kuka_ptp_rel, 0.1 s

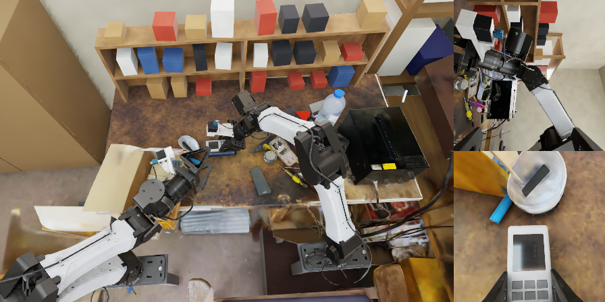R joints 28 130 98 -37 -34 -56, 402 11 55, -1 63 -77, 100 0 0, 44. L joints -46 59 20 39 -1 -90, 248 56 249, 70 -71 -1, 0 -1 100, 93. Camera -86 19 914, 47 -3 -88, -7 -100 -1

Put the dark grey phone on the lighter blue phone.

R: PTP_REL {A1 -0.01, A2 -0.04, A3 -0.06, A4 0.12, A5 0.00, A6 -0.03}
R: GRIP(66.3)
L: GRIP(93.6)
